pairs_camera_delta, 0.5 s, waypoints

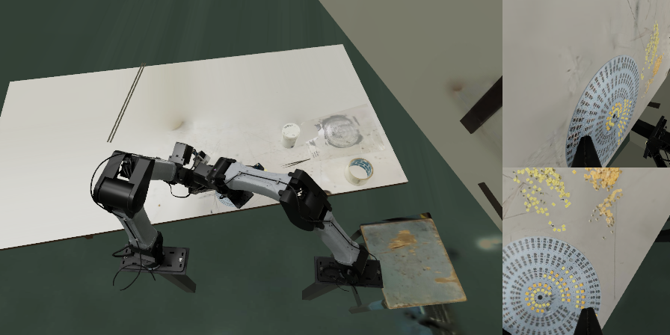R -28 94 1033, 26 24 94, 64 68 -35, 2. L -123 68 1084, 70 28 65, 71 -35 -61, 0. Camera 1000, 2 -48 -88

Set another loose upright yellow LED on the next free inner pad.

R: position x=+1 y=+12 z=+12 rotation rx=-0.7 ry=+0.6 rz=-0.9 grip=-2 | L: position x=+0 y=+0 z=+0 grip=+1
